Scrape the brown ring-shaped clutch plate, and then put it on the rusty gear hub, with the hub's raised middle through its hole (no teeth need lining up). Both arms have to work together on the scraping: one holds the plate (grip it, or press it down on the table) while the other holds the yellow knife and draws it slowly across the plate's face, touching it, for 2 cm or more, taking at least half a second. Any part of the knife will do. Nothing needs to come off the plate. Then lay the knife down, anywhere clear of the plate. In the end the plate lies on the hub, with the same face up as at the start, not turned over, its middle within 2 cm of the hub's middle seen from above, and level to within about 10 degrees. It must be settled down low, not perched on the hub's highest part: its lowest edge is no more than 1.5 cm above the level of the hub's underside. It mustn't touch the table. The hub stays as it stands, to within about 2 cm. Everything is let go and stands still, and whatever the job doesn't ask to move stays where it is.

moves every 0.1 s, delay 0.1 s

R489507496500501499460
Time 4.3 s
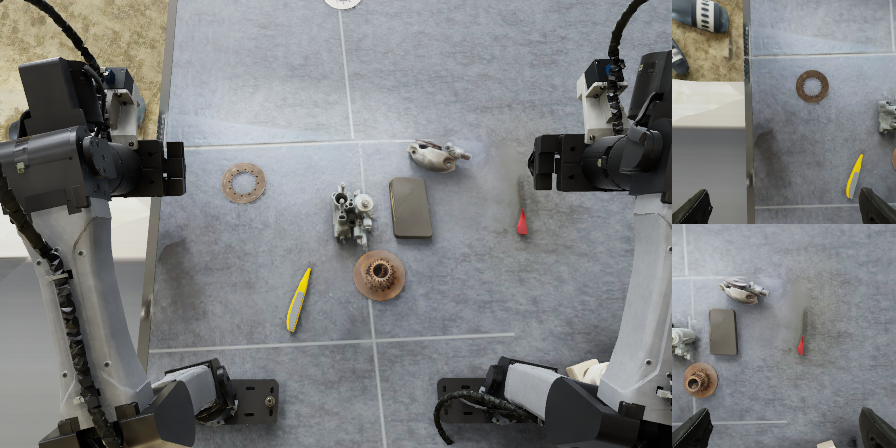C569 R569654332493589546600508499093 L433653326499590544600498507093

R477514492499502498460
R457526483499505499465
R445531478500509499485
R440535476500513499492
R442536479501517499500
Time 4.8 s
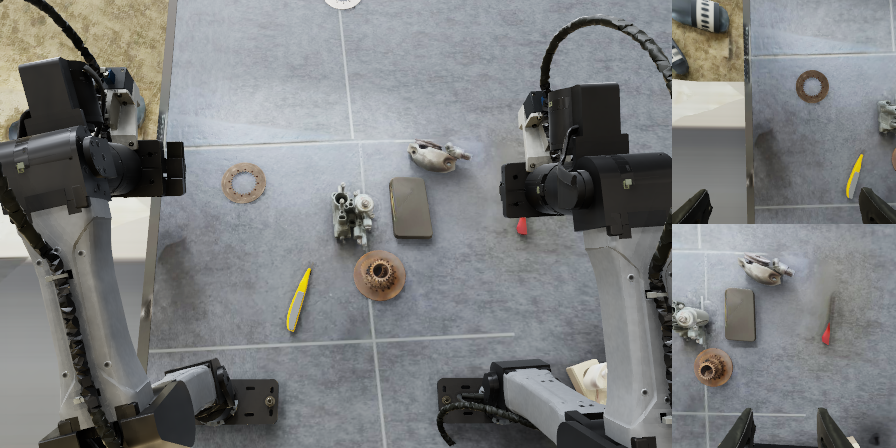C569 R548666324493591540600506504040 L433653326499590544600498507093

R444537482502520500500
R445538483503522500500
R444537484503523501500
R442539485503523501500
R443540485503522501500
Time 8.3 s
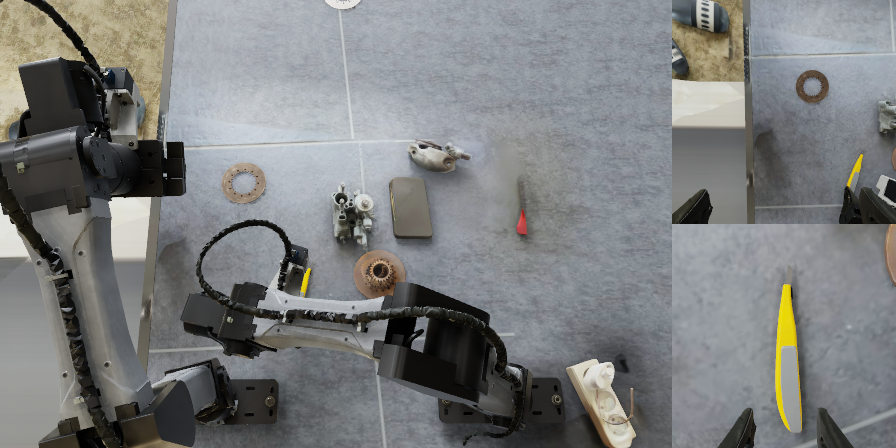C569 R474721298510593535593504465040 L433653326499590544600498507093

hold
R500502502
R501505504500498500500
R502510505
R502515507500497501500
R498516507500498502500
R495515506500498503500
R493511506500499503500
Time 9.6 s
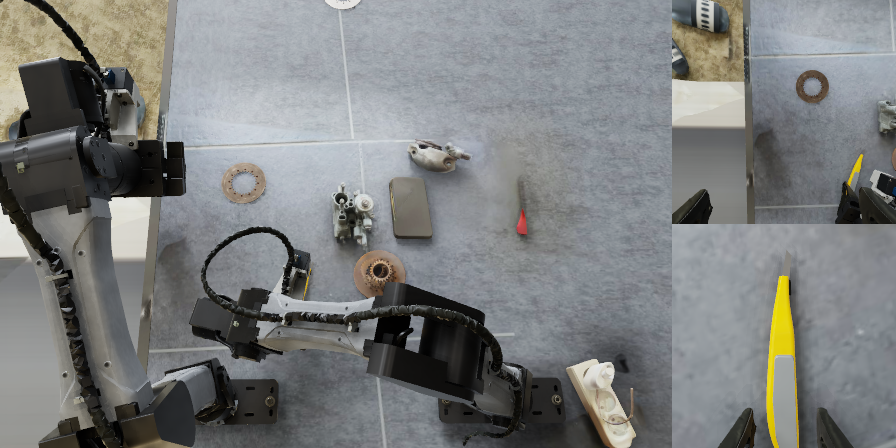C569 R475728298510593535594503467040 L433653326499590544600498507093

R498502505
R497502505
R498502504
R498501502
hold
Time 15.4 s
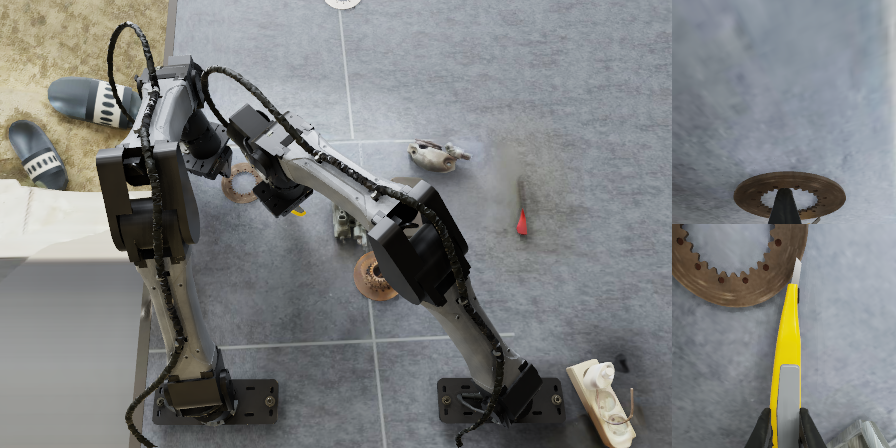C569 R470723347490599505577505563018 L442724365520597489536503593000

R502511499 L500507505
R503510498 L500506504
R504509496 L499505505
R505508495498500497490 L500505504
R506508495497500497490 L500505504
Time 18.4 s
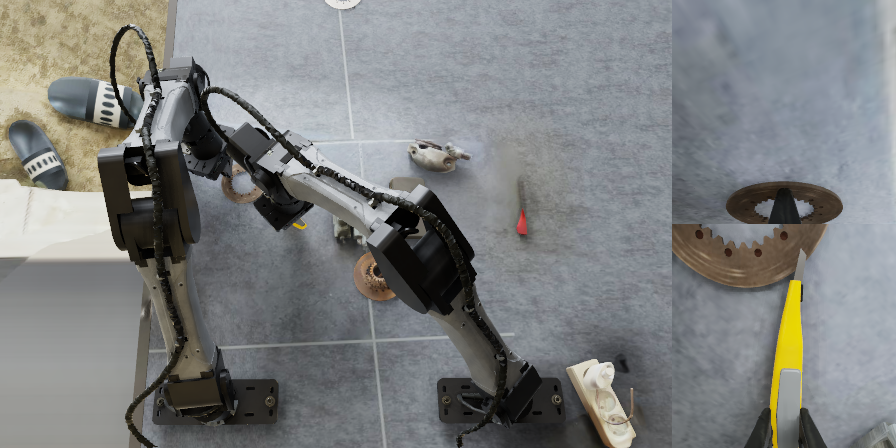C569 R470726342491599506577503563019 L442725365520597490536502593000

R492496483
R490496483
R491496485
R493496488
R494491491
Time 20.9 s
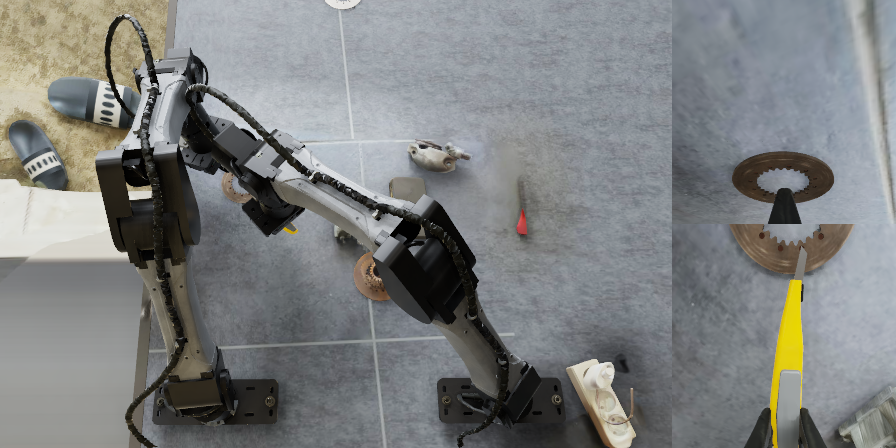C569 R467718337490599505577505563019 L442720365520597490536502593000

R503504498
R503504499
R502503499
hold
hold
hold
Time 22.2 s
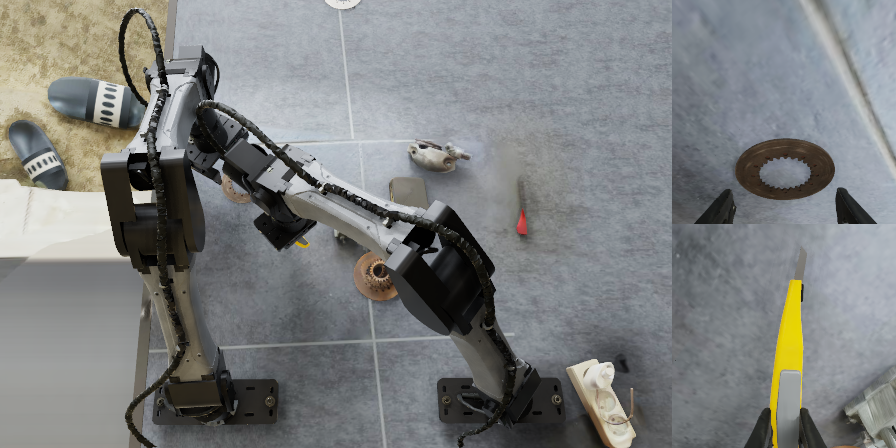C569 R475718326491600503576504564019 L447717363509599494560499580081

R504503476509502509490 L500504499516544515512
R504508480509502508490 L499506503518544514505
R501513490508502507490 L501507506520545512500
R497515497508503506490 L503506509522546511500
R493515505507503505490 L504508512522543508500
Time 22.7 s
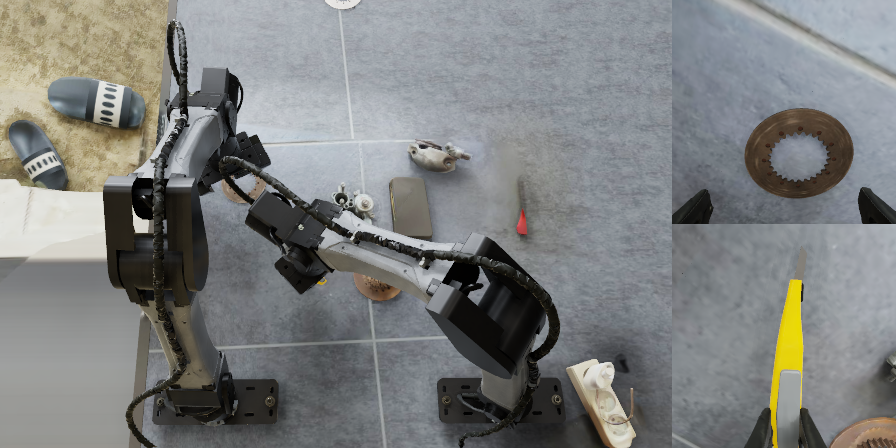C569 R479722315485599508576506565019 L449719356498599511592497539092

R492514507506502504490 L504509514522540506500
R492511508505502503490 L504508516517530504500
R493512507504502502490 L504507515513522503500
R496512506503501500490 L504503515510513501500
R498512505 L503502510507508501500
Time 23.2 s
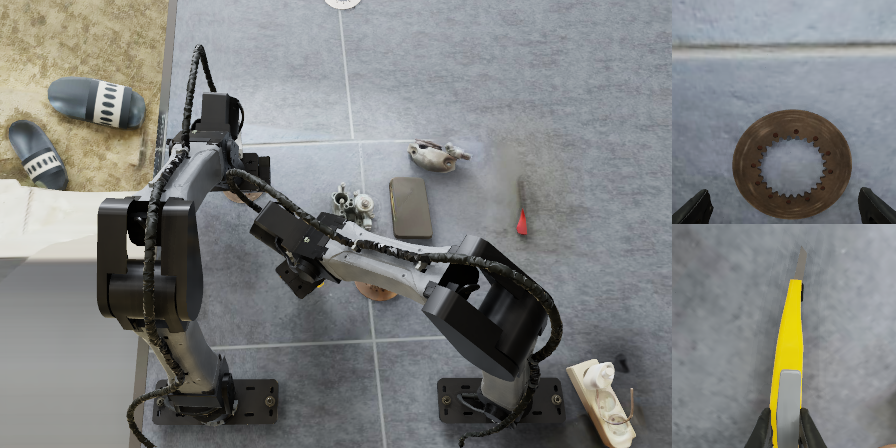C569 R478726316480597512576507564019 L450722356500596528600498505092

R499511504 L502502506505505500500
R500511503 L502502504503503500500
R502512502501501497490 L501503502502502500500
R502511502501501497490 L501503502
R502511502501501497490 L501503501
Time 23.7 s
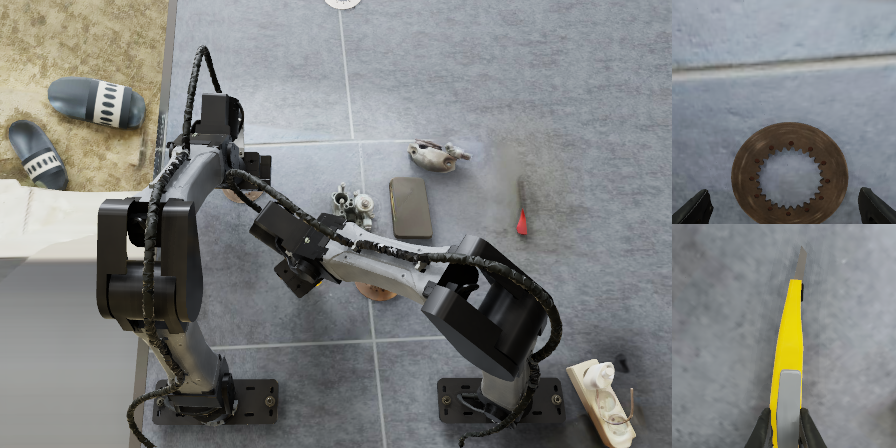C569 R477726316480597513576507564019 L450722357501595531600499501092

R501509501 L501502500
R501506501
R500502501
hold
hold
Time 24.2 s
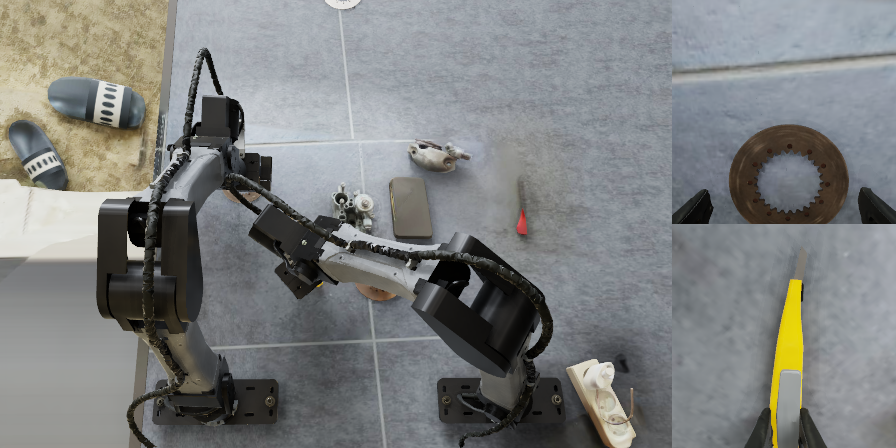C569 R478728316482597514577505564019 L450722357501595532600499501092

hold
hold
R500500500500500500522
R500500500500500500522
R500500500500500500519
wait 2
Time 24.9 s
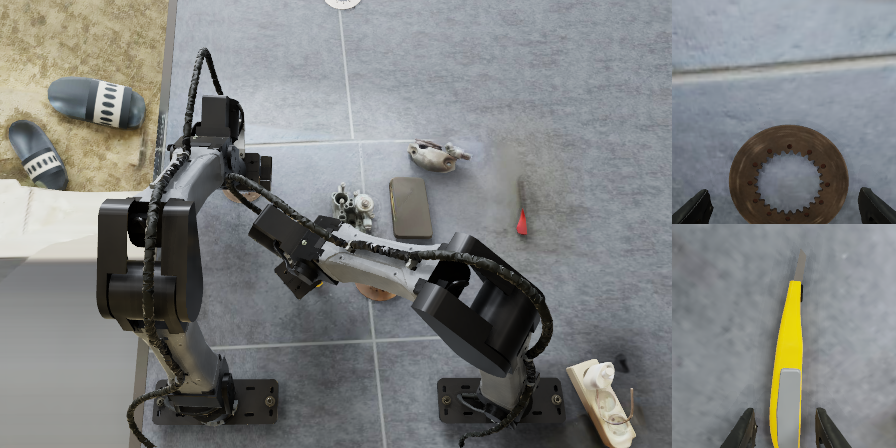C569 R478728317482597514577505564039 L450722357501595532600499501092

hold
R500492499 L502501500
R500484499 L504502501
R500469499 L503502501
R499453500 L502502501
R511442503502503502500 L502503501
R525438505502506503500 L502503501
R546444506503510503500 L501504501
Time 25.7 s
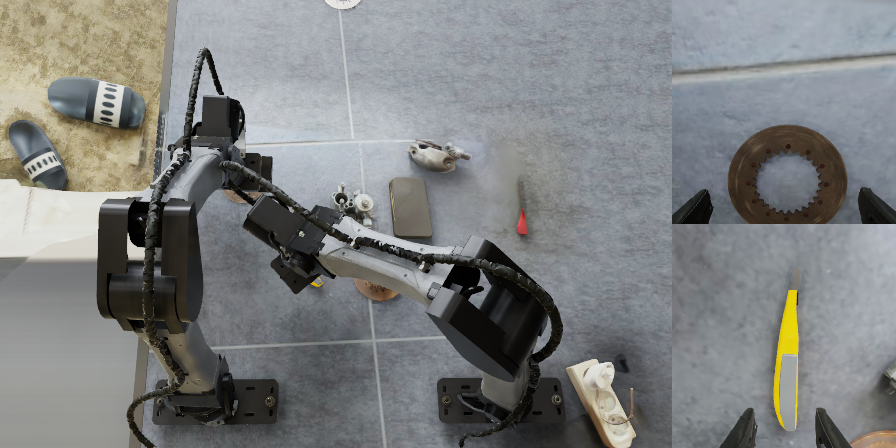C569 R478716317481597515577505563039 L451722357501595532600499500092

R560452509503513502500 L500504501
R571461510503515502500 L500504501
R574466509503516501500 L500505501
R575468509504516501500 L500505501
R575468509504515501500 L500506500
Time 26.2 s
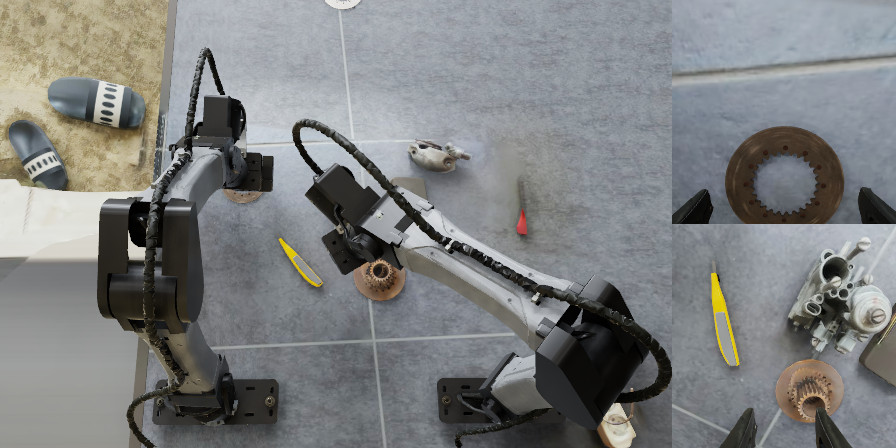C569 R503700322481595524589507545039 L451722358501595532600498501092

R576468509505515501500 L500506500
R577469508505514501500 L500505499
R576471506504513500500 L500504499
R575472504504512500500 L500504499
R572472503503511501500 L500506498
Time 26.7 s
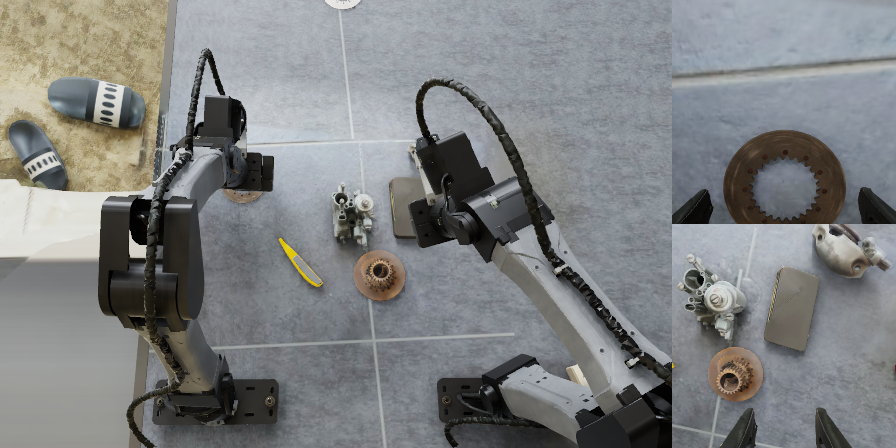C569 R536688328488592537598505519039 L451723358501595533600498501092

R569469504505510502500 L500509498
R564465506506508502500 L500510498
R560464507507507502500 L500508499
R543470505507503502500 L500506500
R529478503505500502500 L500505500
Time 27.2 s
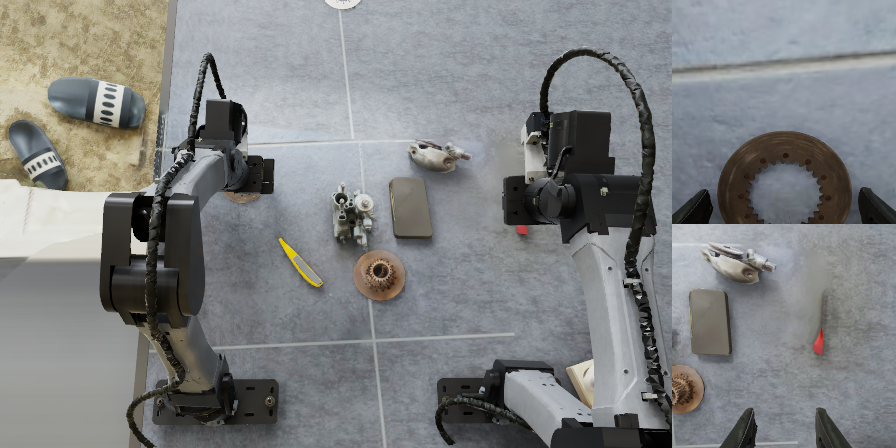C569 R566678331498590544600505495039 L451726358501595532600498501092

R510488501503496502500 L500504499
R500491500502495502500 L500504499
R497491500502496501500 L500503499
R497491500502497501500 L500502499
R497490500503497501500 L500502499
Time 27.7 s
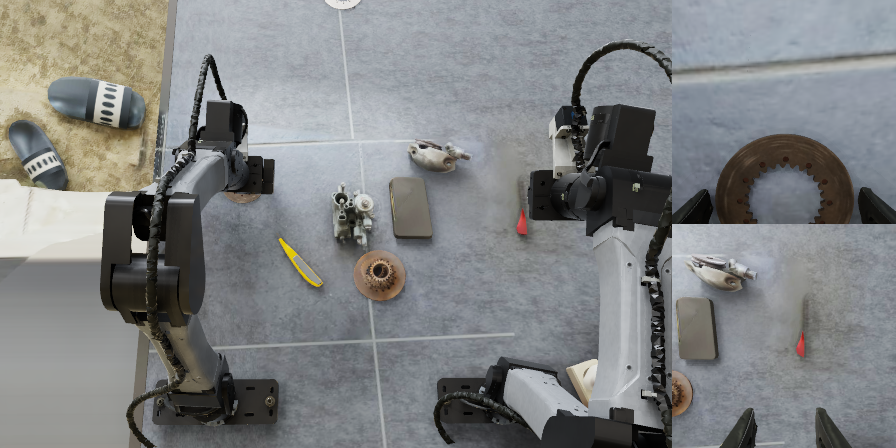C569 R569677331497590544600505497039 L451726358501595532600498501092

R497491500503497501500 L500502499
R498492500502498501500 L500502499
R499494500
R499495499
R500498499
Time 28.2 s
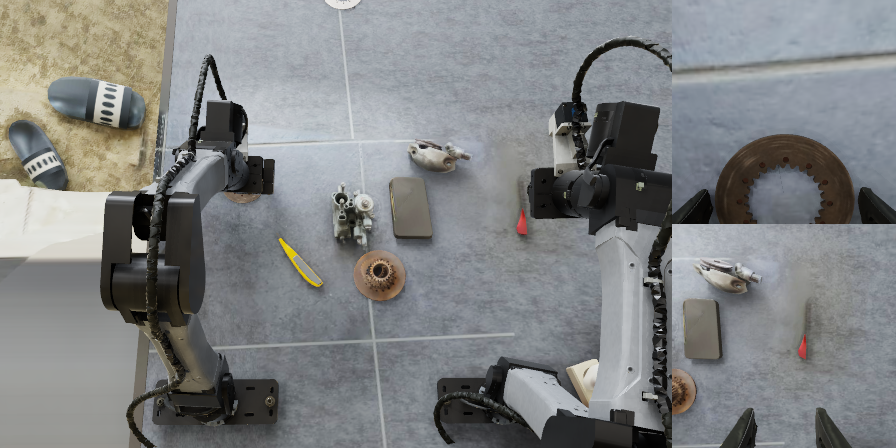C569 R568675332495589545600506499039 L451726358501595532600498501092

hold
hold
hold
hold
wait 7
L500501499500500500460
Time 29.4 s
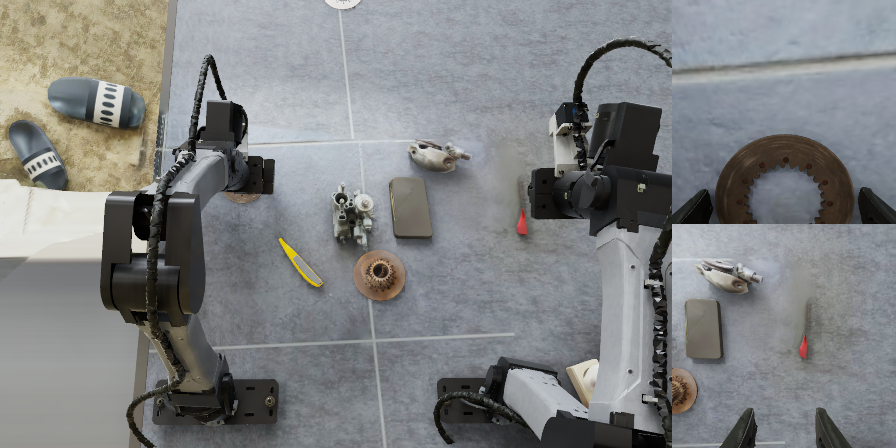C569 R568675331495589546600506499039 L451726358501595532600498501092

L500501499500500500460
L500501498499500500460
L500501498499500500460
L500501498499500500460
L500494498
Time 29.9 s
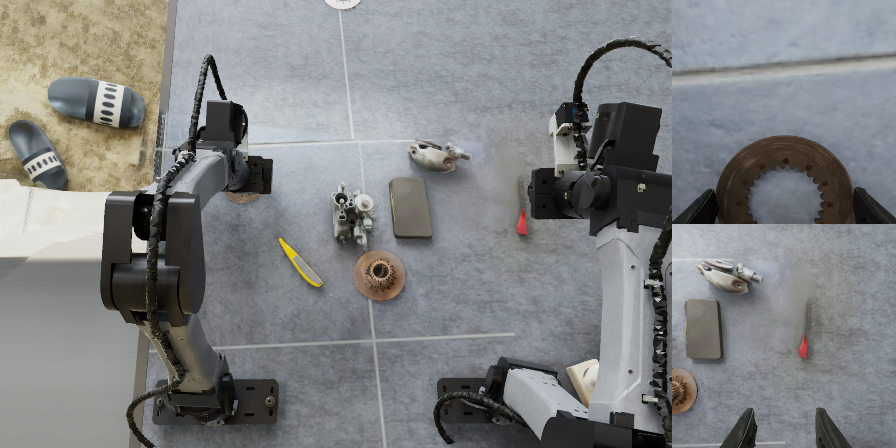C569 R568675331495589546600506499039 L451726358501595532600498501085

L500487498
L500472498
L500456499
L502437498501501500490
L504420500504502500490
L514416487506506499490
L523421472505510499490
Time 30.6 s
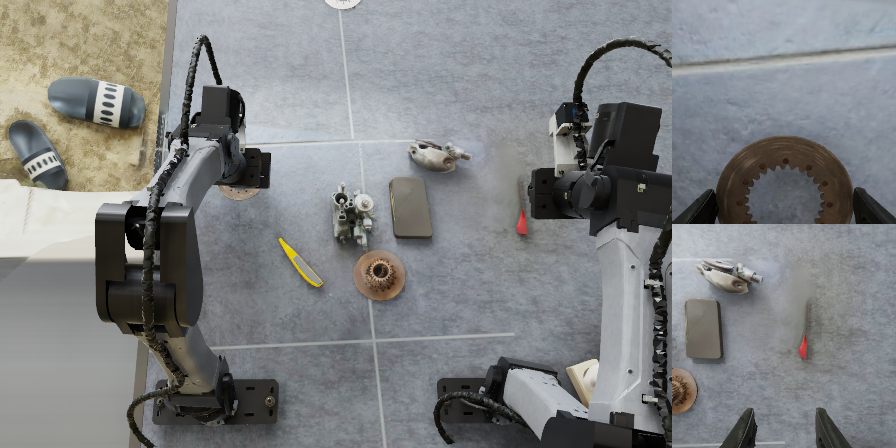C569 R568675331495589546600506499039 L452712356502596529600498500085

L534442449503515500490
L540458437502518500490
L545474429501520500490
L546480430501521500490
L551482437502521499490
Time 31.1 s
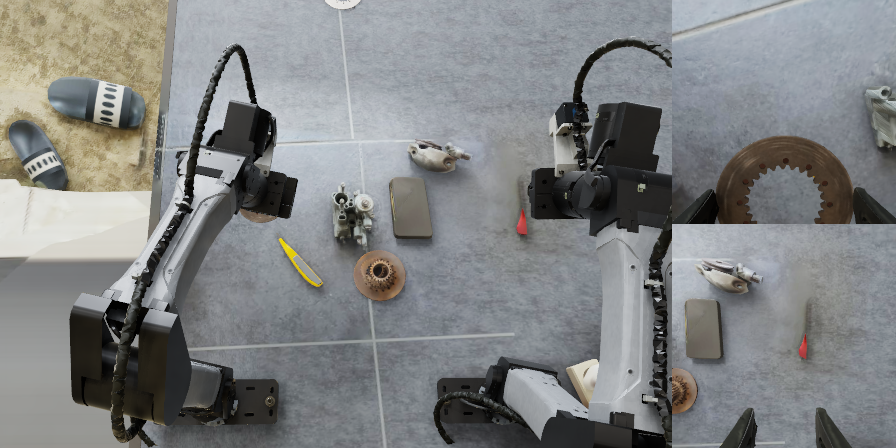C569 R568675331495589546600506499039 L468699331508596528597498476085

L555483443503520499490
L561486455503518498490
L565490465503516498490
L567495482504513498490
L570498497504511498490
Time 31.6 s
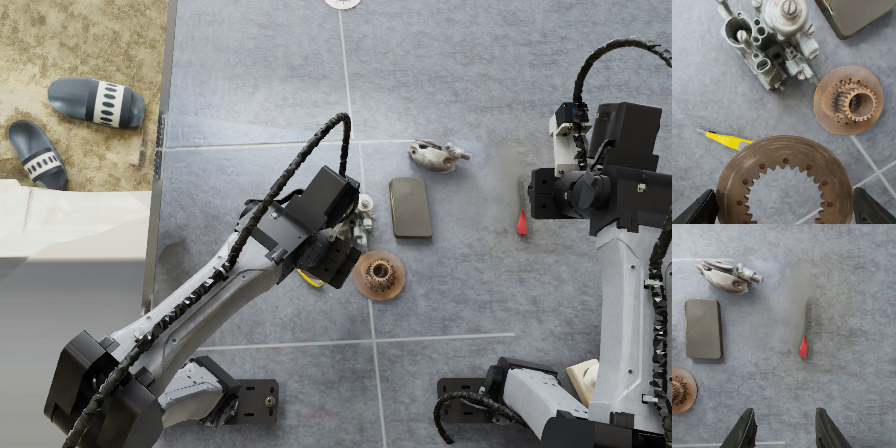C569 R568675331495589546600506499039 L493700309516597520584498445085

L563498511506507496490
L557496517508505493490
L536498516508502493490
L522500515508500493490
L513499514508499493490
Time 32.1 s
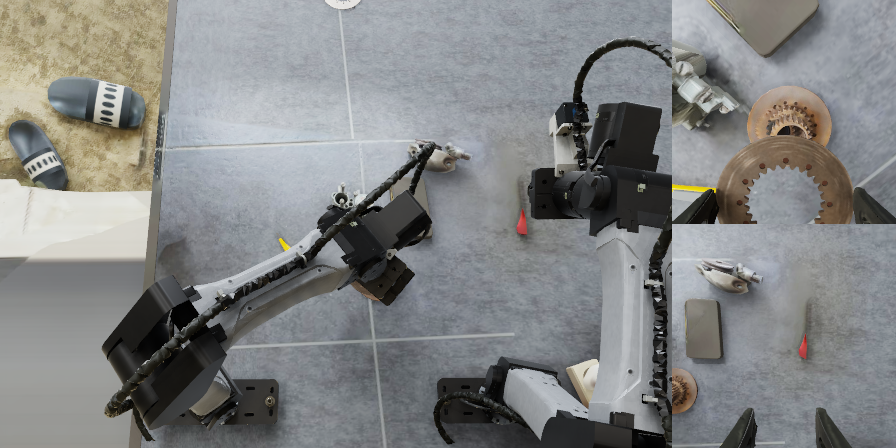C569 R568675331495589546600506499039 L510707309517597518578498437085

L508502511507499494490
L507500509505499496490
L507497509505499496490
L508492510505499496490
L506490508505499496490
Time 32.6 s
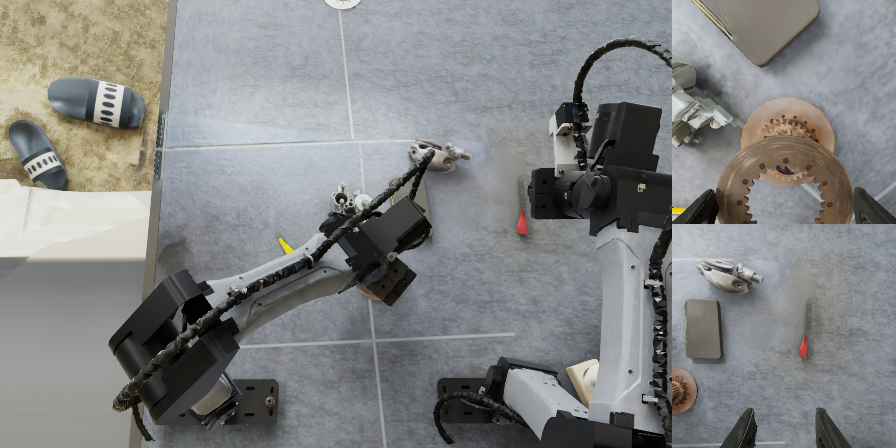C569 R568675331495589546600506499039 L510711309518596520578498437085

L505489508505499496490
L505489507504499497490
L504489507504499497490
L504488507504499497490
L505488507504499497490
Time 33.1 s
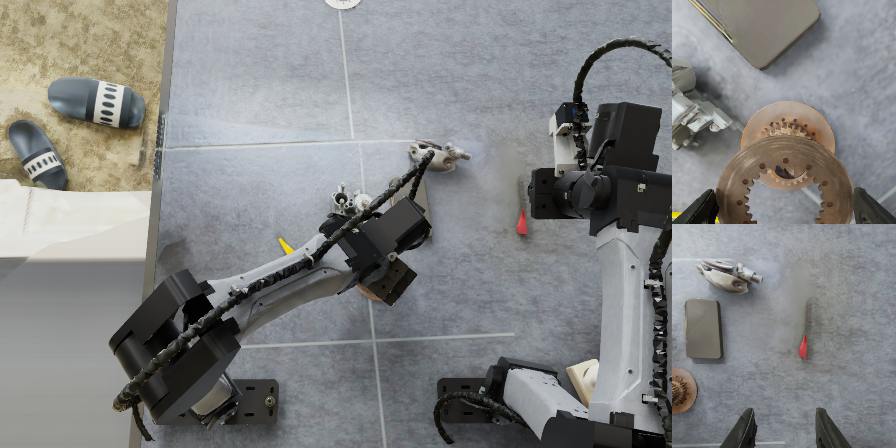C569 R568675331495589546600506499039 L510712310519596521578498438085

L504488506504500497490
L504489505503500497490
L505489504503500497490
L504491503502500498490
L503495502
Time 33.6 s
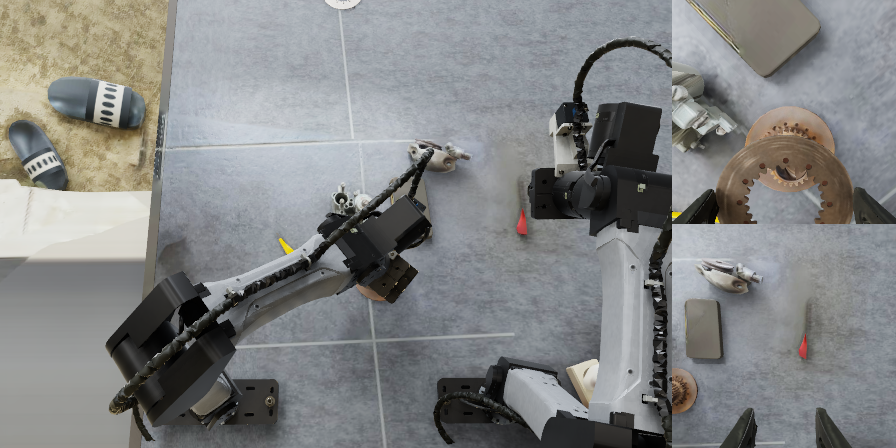C569 R568675331495589546600506499039 L511709311521595524578498438085

hold
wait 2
L501503498
L502506498
L503507498
L503509498
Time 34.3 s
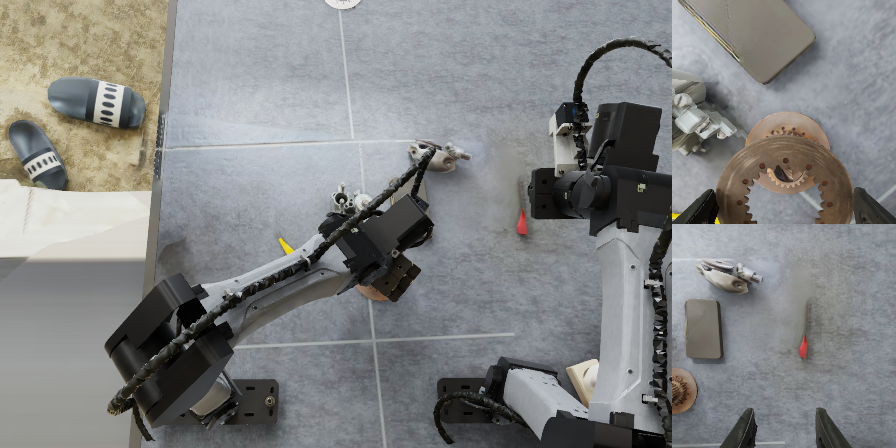C569 R568675331495589546600506499039 L512709311522595524578498438085

L501509499
L499510499
L498510499
L497511498
L497511498
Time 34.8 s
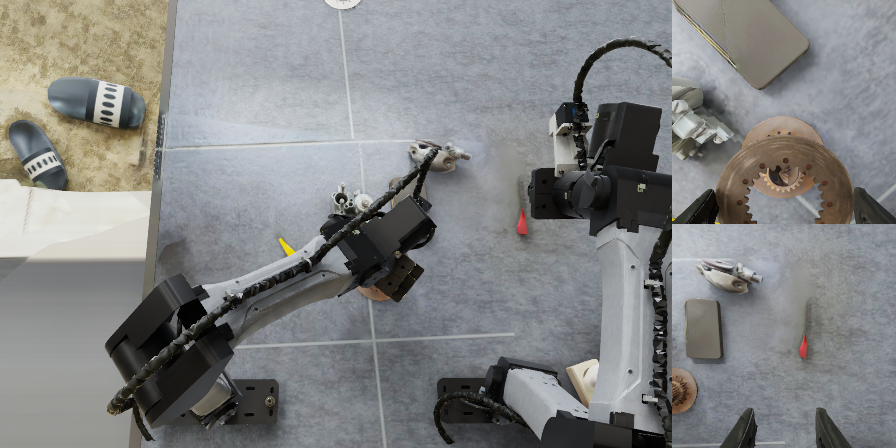C569 R568675331495589546600506499039 L513708311523594525578498438085

L497511498
L497511498
L496509497
L497506497
L498503498
hold
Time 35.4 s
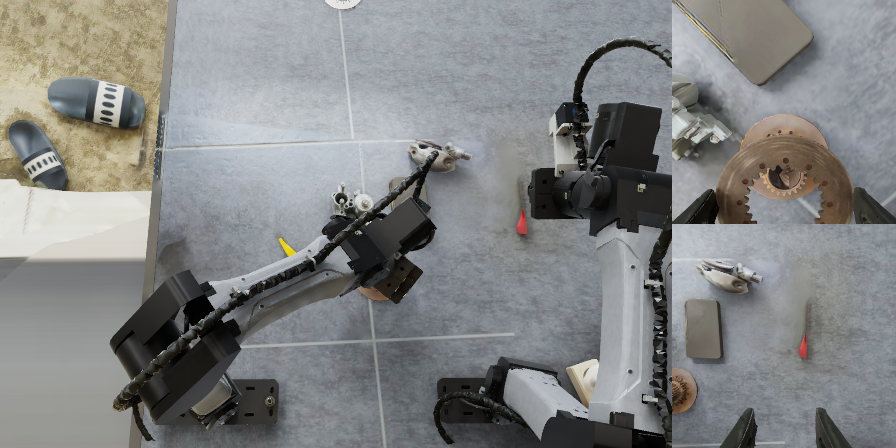C569 R568675331495589546600506499039 L513711311521595524578498438085

hold
L499506500
L498511500
L498516500
L499518501
L500518503
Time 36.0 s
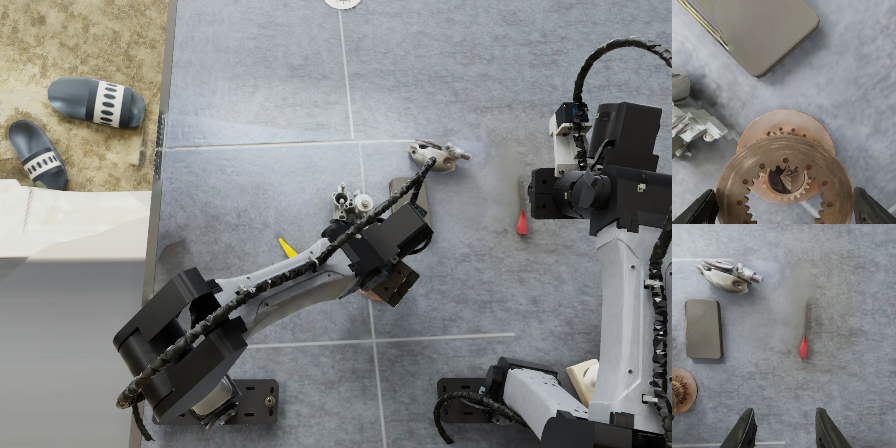C569 R568675331495589546600506499039 L511716310519595523579499438085

L501518503
L502515503
L500516502
L500512502
L501509503
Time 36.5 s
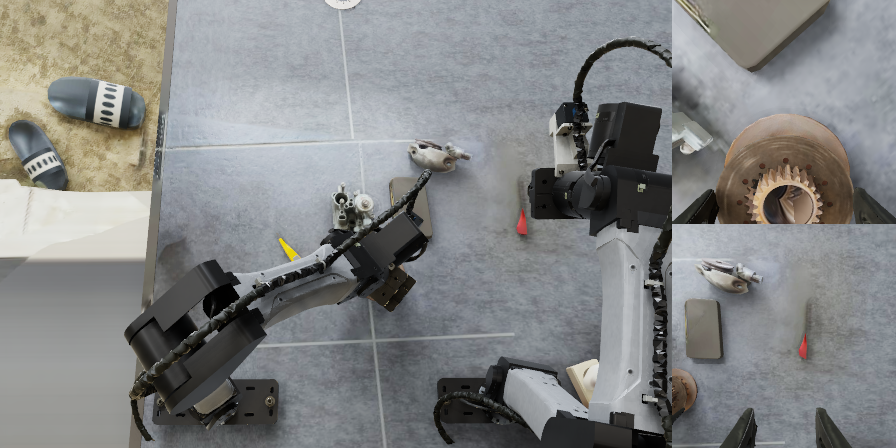C569 R568675331495589546600506499039 L511722310520595523579499438085

L501507502
L501506502
L501506502
L500507501
L499505501
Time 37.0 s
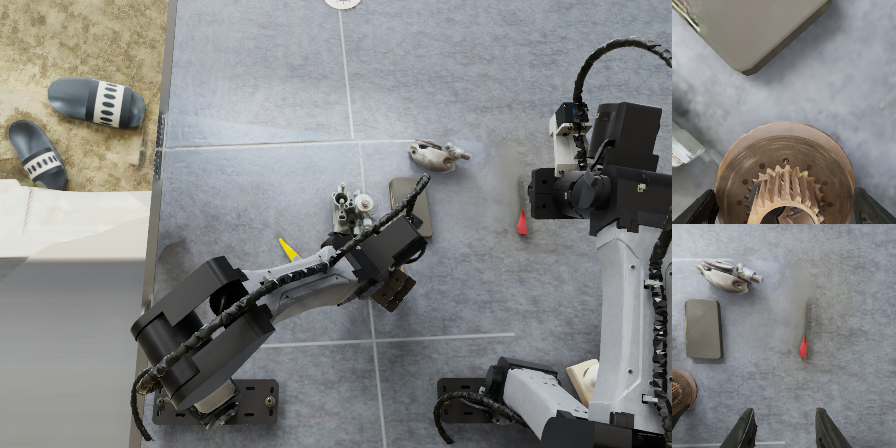C569 R568675331495589546600506499039 L512725310521595524579498438085

L500503502
L500501502
hold
hold
hold
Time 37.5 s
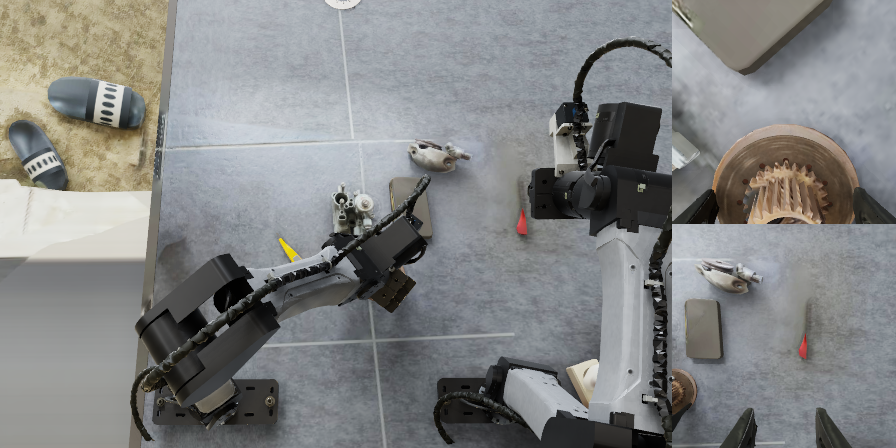C569 R568675331495589546600506499039 L512726310521595524579498438085

L500500501500501500514
L500500500500501500509
L500500500500501500508
hold
hold
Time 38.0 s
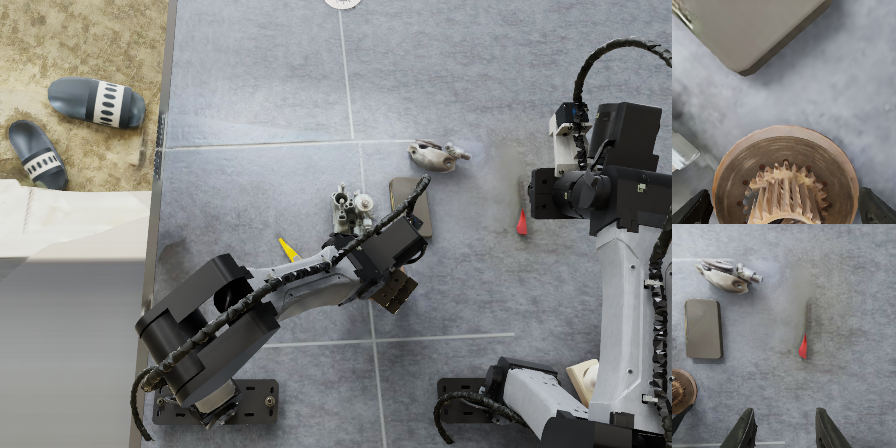C569 R568675331495589546600506499039 L512726310521595524578498438092

hold
L500492500
L500484500
L500468500
L501452500
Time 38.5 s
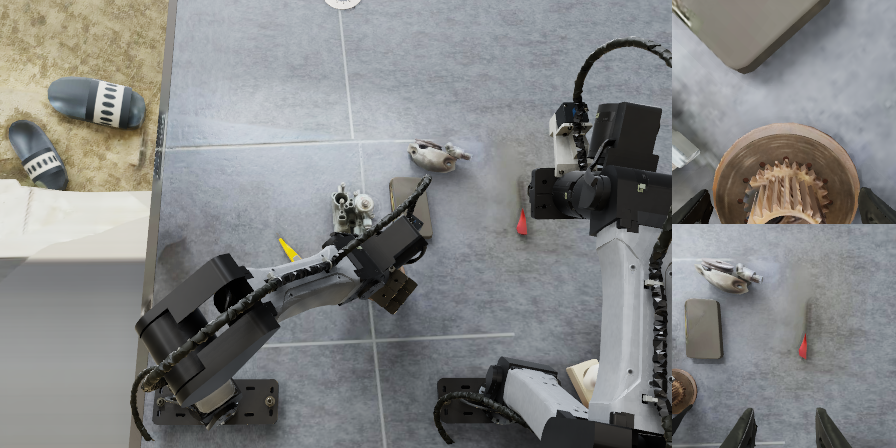C569 R568675331495589546600506499039 L512725310519595523578499437092

L499440497
L493438492
L482447480
L474456472
L475467473
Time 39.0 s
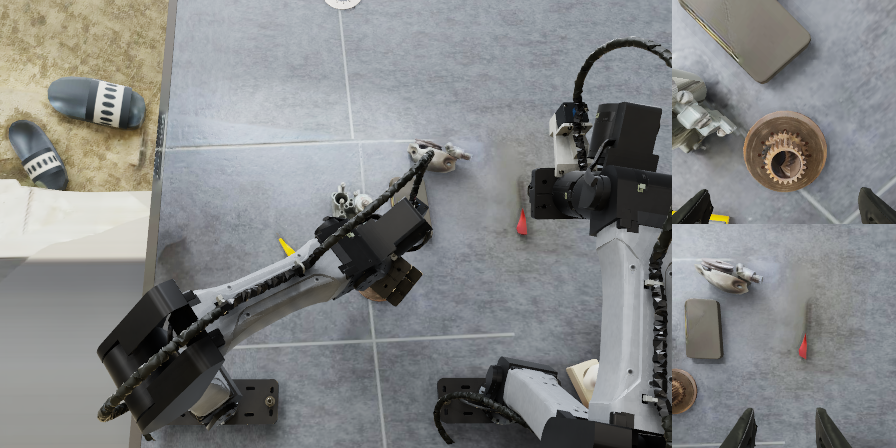C569 R568675331495589546600506499039 L510705308522594525578498437092

L480475477
L487486485
L491492491
L495493496
L497493498
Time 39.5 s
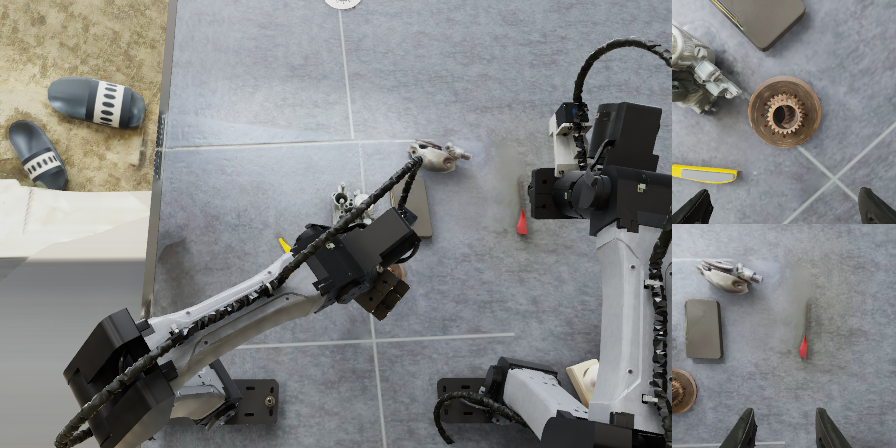C569 R568675331495589546600506499039 L505700303520595523577499436092

L498492498
L499492499501498498500
L499492499
L500494500
L500497500
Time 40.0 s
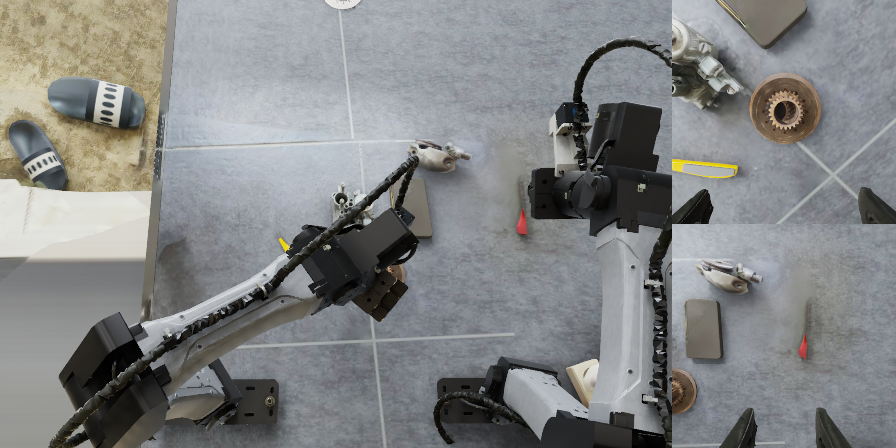C569 R568675331495589546600506499039 L504698302521595523578498437092

hold
hold
hold
hold
hold
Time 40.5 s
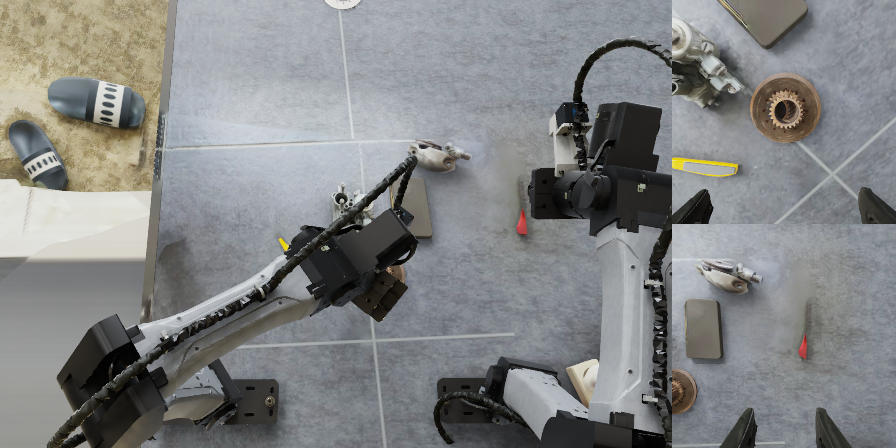C569 R568675331495589546600506499039 L504698302521595524578498438092

hold
hold
hold
hold
hold
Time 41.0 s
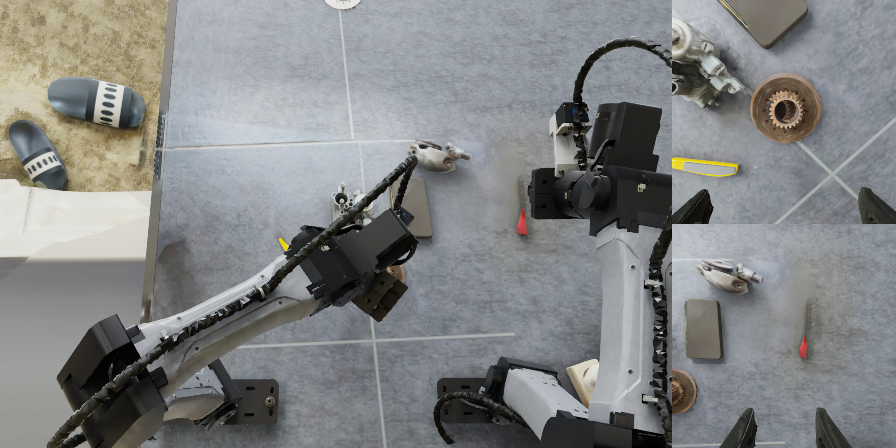C569 R568675331495589546600506499039 L504698302521595524578498438092

hold
hold
hold
hold
hold
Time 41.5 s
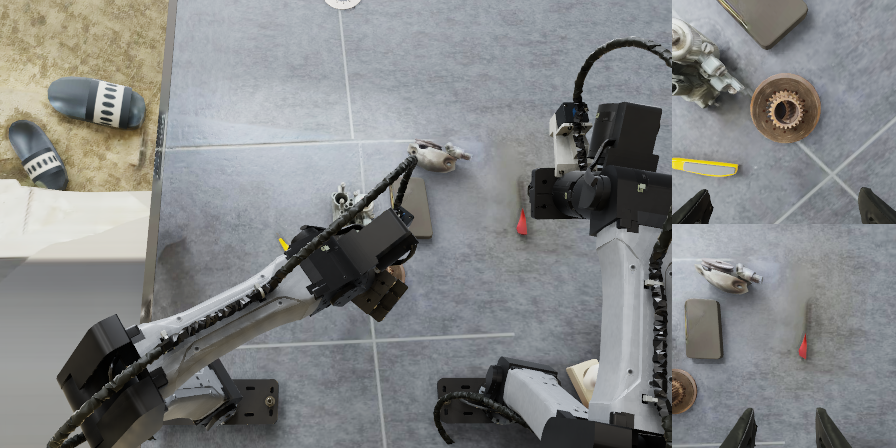C569 R568675331495589546600506499039 L504698302521595524578498438092

done
